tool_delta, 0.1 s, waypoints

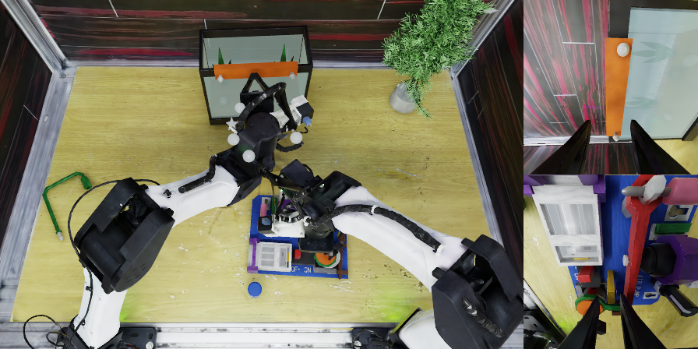R 116 789 212, 0 100 0, 5 0 100, 28. L -7 642 499, -6 5 100, 2 100 -5, 50. Camera 857, 1 91 42, 100 -1 0

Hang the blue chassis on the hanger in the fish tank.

R501503515500500501499 L500504500499500501499
